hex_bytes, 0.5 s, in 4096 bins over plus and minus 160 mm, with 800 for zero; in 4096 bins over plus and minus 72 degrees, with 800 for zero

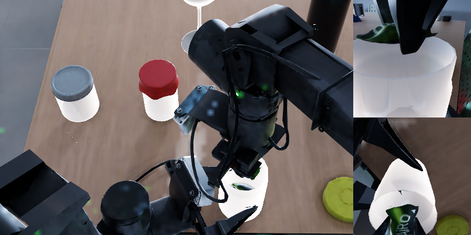R 69 580 334, 0 100 1, 61 -1 79, 21. L 60 654 331, 92 4 39, 39 1 -92, 71. Camera 705, -4 81 59, 100 5 0

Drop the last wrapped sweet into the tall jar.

8057FE8087FC8057F896F800800800800800800A8B
